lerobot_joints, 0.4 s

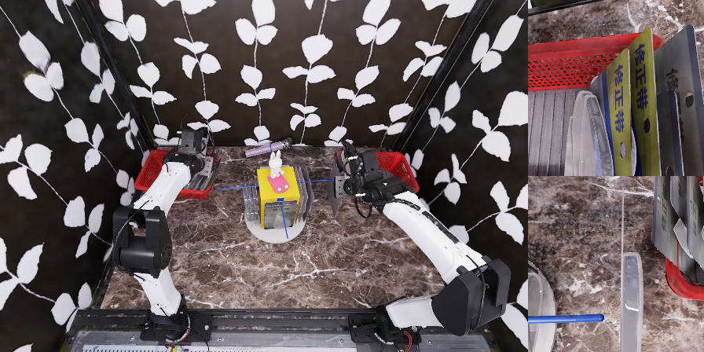R joints 20 81 73 -40 10 11, 373 -200 218, 67 6 -74, 9 -100 0, 2. L joints -4 101 86 -31 -8 8, 491 286 177, 67 9 -74, -9 -98 -19, 19. Camera -129 55 874, 63 0 -78, 1 -100 1
{"right_j1.pos": 20.2, "right_j2.pos": 80.7, "right_j3.pos": 72.8, "right_j4.pos": -40.5, "right_j5.pos": 10.2, "right_j6.pos": 10.9, "right_grip.pos": 3, "left_j1.pos": -4.2, "left_j2.pos": 101.0, "left_j3.pos": 85.9, "left_j4.pos": -31.3, "left_j5.pos": -8.1, "left_j6.pos": 7.5, "left_grip.pos": 20}

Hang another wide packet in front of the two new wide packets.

{"right_j1.pos": 21.4, "right_j2.pos": 81.6, "right_j3.pos": 72.9, "right_j4.pos": -40.9, "right_j5.pos": 10.1, "right_j6.pos": 11.0, "right_grip.pos": 0, "left_j1.pos": -4.3, "left_j2.pos": 100.5, "left_j3.pos": 82.7, "left_j4.pos": -27.5, "left_j5.pos": -8.3, "left_j6.pos": 7.4, "left_grip.pos": 21}
